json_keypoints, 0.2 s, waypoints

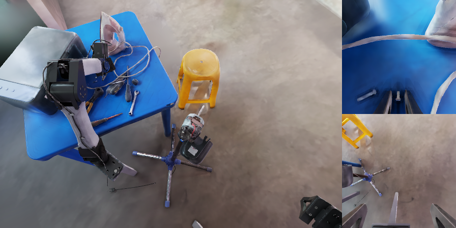R 271 -358 299, 46 0 -89, -1 -100 0, 92. L 364 652 14, 27 57 -78, 91 -42 0, 20. Camera 88 -12 803, 32 23 -92, 60 -80 0
{"right": {"points": [216.6, -357.6, 406.1, 271.6, -301.8, 299.3, 270.9, -413.8, 299.2]}, "left": {"points": [331.6, 582.9, 107.1, 381.6, 643.1, 14.0, 345.7, 659.9, 14.0]}}

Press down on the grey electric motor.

{"right": {"points": [216.6, -357.6, 406.2, 271.6, -301.8, 299.4, 270.8, -413.8, 299.2]}, "left": {"points": [324.4, 568.7, 139.4, 377.9, 624.9, 45.7, 342.9, 644.0, 45.7]}}
